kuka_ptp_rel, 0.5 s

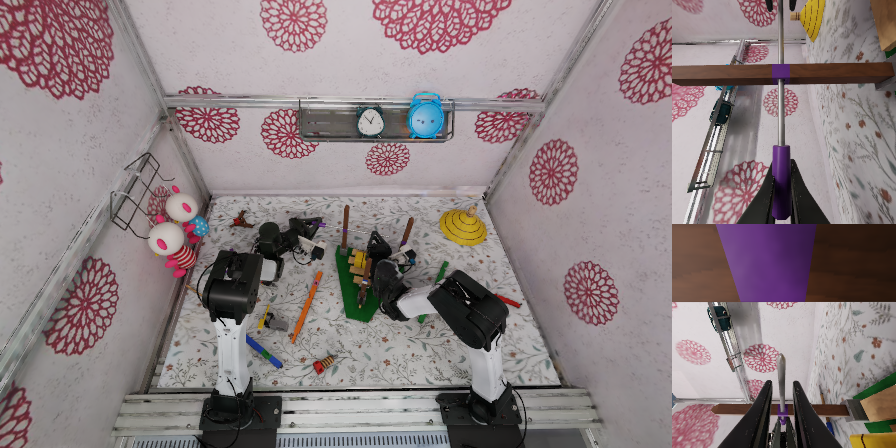R joints 40 120 52 68 38 92, 453 -61 146, 100 3 0, 0 0 -100, 22. L joints -8 127 63 63 42 89, 515 117 148, 64 -77 0, 2 1 -100, 13. Camera -93 83 909, 62 -3 -79, -2 -100 2

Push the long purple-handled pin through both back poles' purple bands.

R: PTP_REL {A1 0.05, A2 0.02, A3 0.15, A4 -0.05, A5 0.05, A6 -0.07}
L: GRIP(11.6)
